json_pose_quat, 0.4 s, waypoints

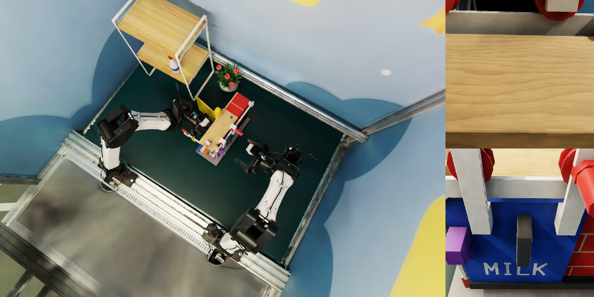R 375 -171 174, 6 94 -34, 100 -6 1, 91. L 373 -21 135, -9 -99 -6, -100 9 3, 20. Camera 183 -180 1007, 18 11 -98, 53 -84 1
{"right": {"position": [0.375, -0.171, 0.174], "rotation": [0.393, -0.594, -0.562, -0.420], "gripper": 0.091}, "left": {"position": [0.373, -0.021, 0.135], "rotation": [0.514, 0.500, -0.528, 0.455], "gripper": 0.020}}

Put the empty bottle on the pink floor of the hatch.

{"right": {"position": [0.375, -0.170, 0.175], "rotation": [0.394, -0.595, -0.561, -0.419], "gripper": 0.092}, "left": {"position": [0.377, -0.022, 0.137], "rotation": [0.505, 0.496, -0.529, 0.468], "gripper": 0.000}}
